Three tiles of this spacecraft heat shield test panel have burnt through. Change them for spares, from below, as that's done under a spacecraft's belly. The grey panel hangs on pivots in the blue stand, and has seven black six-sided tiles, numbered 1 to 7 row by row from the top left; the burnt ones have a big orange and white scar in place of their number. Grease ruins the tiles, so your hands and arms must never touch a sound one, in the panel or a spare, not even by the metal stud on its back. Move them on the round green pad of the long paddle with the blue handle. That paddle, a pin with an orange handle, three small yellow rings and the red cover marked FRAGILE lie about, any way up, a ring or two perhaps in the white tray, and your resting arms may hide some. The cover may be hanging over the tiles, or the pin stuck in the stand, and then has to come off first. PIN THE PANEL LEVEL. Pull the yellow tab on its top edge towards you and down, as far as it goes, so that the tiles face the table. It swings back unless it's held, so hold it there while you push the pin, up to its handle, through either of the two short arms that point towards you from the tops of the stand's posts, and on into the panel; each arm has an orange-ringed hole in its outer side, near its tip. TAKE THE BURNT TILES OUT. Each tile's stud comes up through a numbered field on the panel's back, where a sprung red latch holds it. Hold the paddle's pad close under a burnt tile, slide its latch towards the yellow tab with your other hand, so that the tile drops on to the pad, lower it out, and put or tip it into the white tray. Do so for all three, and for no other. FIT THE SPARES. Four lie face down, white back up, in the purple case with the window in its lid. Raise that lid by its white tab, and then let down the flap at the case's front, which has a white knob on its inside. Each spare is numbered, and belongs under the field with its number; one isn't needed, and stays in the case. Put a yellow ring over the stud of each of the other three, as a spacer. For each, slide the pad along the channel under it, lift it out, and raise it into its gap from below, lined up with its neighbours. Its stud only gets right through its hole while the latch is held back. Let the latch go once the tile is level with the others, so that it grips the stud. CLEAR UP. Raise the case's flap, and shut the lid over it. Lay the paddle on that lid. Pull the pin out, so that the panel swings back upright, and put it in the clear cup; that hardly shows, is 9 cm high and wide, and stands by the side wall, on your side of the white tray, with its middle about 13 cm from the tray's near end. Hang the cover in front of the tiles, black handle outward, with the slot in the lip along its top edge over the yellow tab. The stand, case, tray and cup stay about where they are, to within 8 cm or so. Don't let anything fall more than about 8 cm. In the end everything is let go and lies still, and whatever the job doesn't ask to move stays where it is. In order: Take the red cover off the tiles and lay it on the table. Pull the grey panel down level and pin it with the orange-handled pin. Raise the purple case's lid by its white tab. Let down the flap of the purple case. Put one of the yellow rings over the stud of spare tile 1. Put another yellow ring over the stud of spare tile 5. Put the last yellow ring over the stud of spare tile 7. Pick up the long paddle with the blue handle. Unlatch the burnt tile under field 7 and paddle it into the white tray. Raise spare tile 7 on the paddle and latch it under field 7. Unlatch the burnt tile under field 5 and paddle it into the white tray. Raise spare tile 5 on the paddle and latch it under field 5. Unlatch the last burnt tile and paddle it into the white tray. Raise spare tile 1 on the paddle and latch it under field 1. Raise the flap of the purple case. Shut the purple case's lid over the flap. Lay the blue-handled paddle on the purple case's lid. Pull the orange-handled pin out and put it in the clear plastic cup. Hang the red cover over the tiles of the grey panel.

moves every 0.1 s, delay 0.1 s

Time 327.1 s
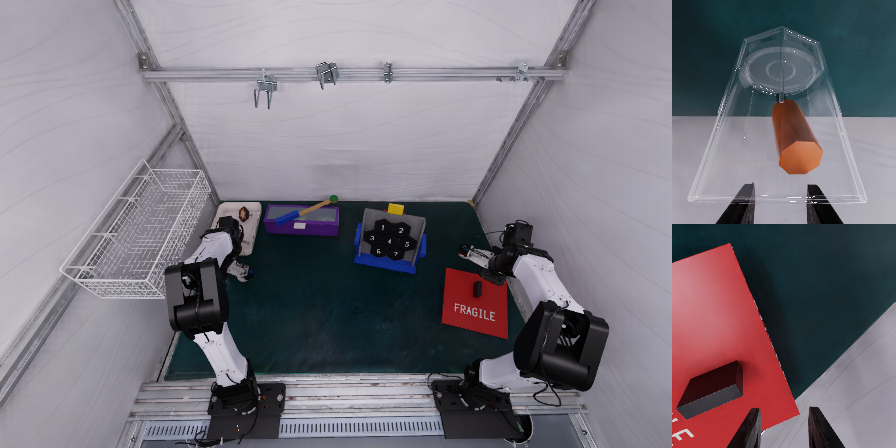C549 R622691369516589543549455575030 L394699369441581500501501400029

R499511499487477491500
R499513500487479493500
R497519498488486497500 L505495496499500500500
R495522498489491500500 L510490493498499500500
